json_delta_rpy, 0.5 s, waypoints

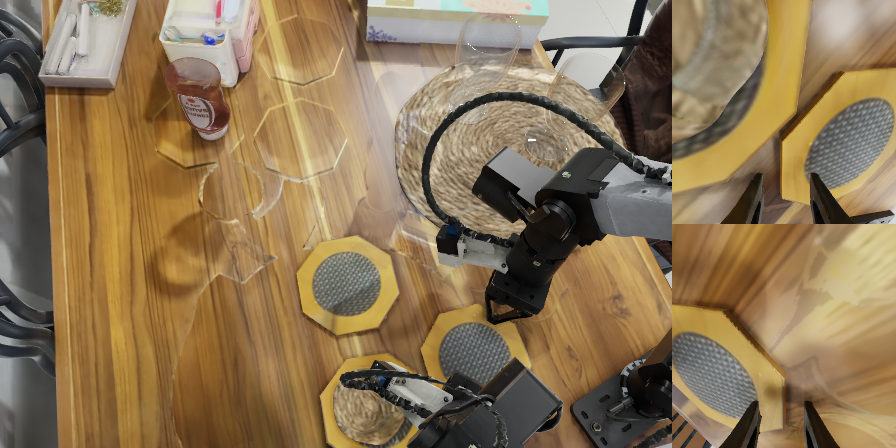R 182 -208 19, -18 30 -94, 46 -81 -35, 33. L 108 -86 20, 18 -32 -93, 45 -81 37, 34. Camera 138 71 714, 34 -20 -92, -51 -86 0

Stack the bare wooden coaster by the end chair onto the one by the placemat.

{"right": {"position": {"x": -10.9, "y": 7.3, "z": 1.0}, "rotation": {"roll": 0.1, "pitch": 0.5, "yaw": -0.4}, "grip": 0.35}, "left": {"position": {"x": 3.5, "y": -5.3, "z": 1.4}, "rotation": {"roll": 1.1, "pitch": 0.6, "yaw": -0.1}, "grip": 0.36}}
